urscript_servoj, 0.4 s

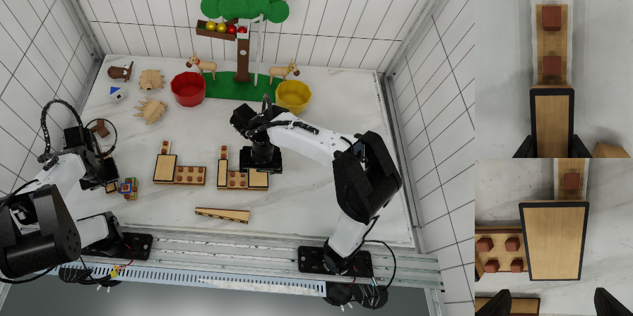R joints 45 101 73 -61 1 41, 229 -82 83, 1 1 -100, 5 -100 -1, 70. L joints 22 65 27 -34 1 -5, 193 378 34, 26 10 -96, 44 -90 2, 31. Camera -147 -41 847, 48 3 -88, 7 -100 1
servoj([0.7767, 1.7667, 1.2803, -1.0716, 0.0109, 0.7243]) # right
rq_move(62) # right
servoj([0.3804, 1.1410, 0.4628, -0.6009, 0.0119, -0.0913]) # left
rq_move(170) # left

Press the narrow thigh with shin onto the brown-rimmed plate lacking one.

rq_move(64) # right
servoj([0.3791, 1.1406, 0.4560, -0.5790, -0.0027, -0.0948]) # left
rq_move(255) # left
